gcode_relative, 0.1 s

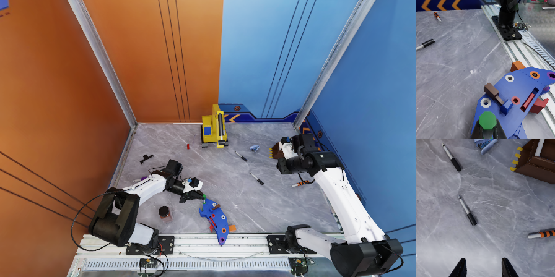R 268 -274 219, 47 6 -88, 13 -99 0, 34. L 173 82 114, -21 -90 -38, -98 21 4, 12. Camera -128 55 874, 65 0 -76, 0 -100 0

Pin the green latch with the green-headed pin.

T1 G91 G1 X0.0 Y0.0 Z0.0 A0.0 B0.0 C0.0 S33.8
T2 G91 G1 X-0.1 Y-0.3 Z-0.7 A-0.4 B-0.4 C0.0 S0.0
